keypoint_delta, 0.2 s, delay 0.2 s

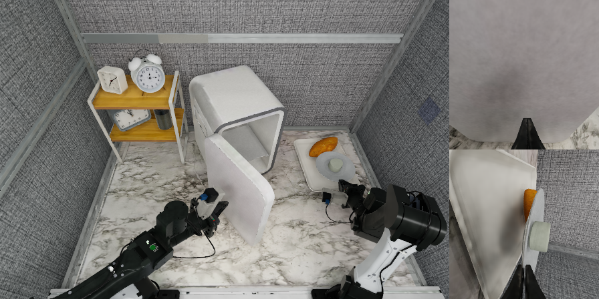R 464 828 521, -10 30 95, -3 -95 30, 4. L 3 664 340, 77 24 60, 62 0 -79, 0. Camera 894, 0 77 64, 100 0 0

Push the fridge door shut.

R500508495499504499500513498 L500500500500500500500499500
